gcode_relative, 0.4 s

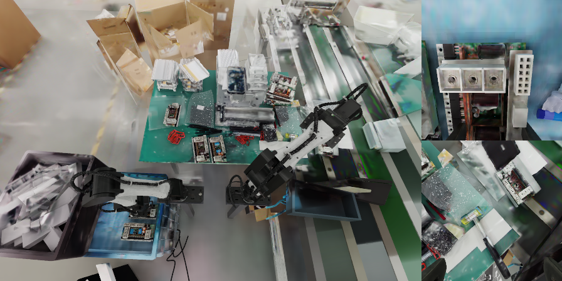R 215 -410 240, 41 -38 -83, -68 -74 0, 94. L -43 372 -180, -3 16 -99, 100 -1 -3, 51. Camera -185 36 905, 46 -1 -89, 2 -100 2

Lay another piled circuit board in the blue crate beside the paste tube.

T1 G91 G1 X0.0 Y0.0 Z0.0 A0.0 B0.0 C0.0 S94.0
T2 G91 G1 X-0.1 Y-0.1 Z0.0 A0.3 B-0.3 C0.0 S10.0
